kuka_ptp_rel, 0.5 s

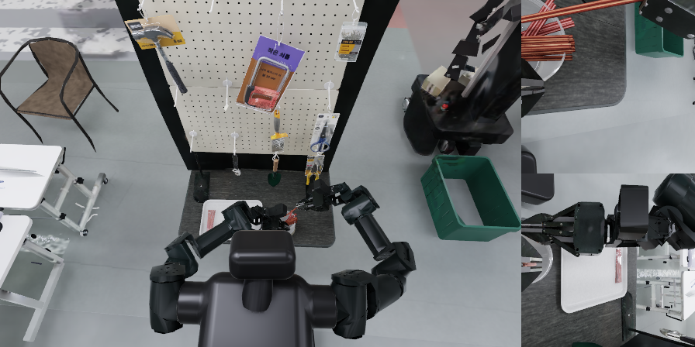R joints -30 -44 41 -82 -21 7 69, 476 -162 206, 1 82 -57, 100 -1 1, 3. L joints -33 15 -61 -77 6 26 -46, 420 -103 94, -2 -71 -70, -100 3 0, 4. Camera -160 -28 1394, 56 3 -83, 3 -100 -2

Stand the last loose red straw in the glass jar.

R: PTP_REL {A1 0.40, A2 8.02, A3 2.80, A4 13.39, A5 4.96, A6 -9.18, A7 -1.89}
R: GRIP(0.0)
L: PTP_REL {A1 -0.15, A2 0.07, A3 -0.15, A4 0.02, A5 0.41, A6 -0.13, A7 0.18}
L: GRIP(0.0)
